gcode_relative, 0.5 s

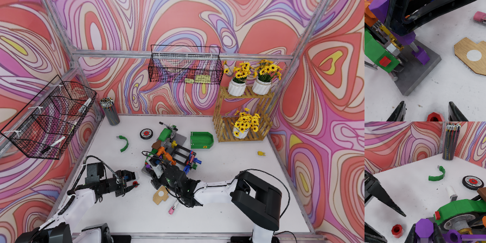R 266 149 144, 58 78 -24, 81 -59 1, 17. L 241 219 80, 47 -71 -53, -88 -31 -35, 47. Camera -90 15 818, 70 -1 -72, 0 -100 2

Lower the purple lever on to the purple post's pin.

T1 G91 G1 X0.5 Y-0.3 Z-0.9 A0.0 B0.0 C0.0 S0.0
T2 G91 G1 X0.0 Y0.0 Z0.0 A0.0 B0.0 C0.0 S47.7
